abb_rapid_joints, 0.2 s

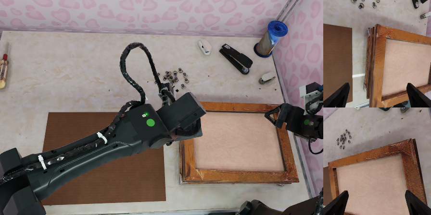R joints -38 77 69 -67 -31 -16, 267 -405 200, 49 27 -83, -20 -89 -41, 91. L joints -61 109 99 -49 -8 -66, 251 -110 192, 35 -38 -85, 3 -91 42, 91. Camera -8 11 863, 43 -10 -90, -4 -100 9
T_ROB_R: MoveAbsJ [-38.4,76.9,68.8,-66.8,-30.9,-16.5], vmax, fine, tool0;
T_ROB_R: g_MoveTo 90.8;
T_ROB_L: MoveAbsJ [-61.4,109.0,99.4,-49.2,-7.7,-65.7], vmax, fine, tool0;
T_ROB_L: g_MoveTo 90.5;

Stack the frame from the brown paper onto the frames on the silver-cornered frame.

Stop;
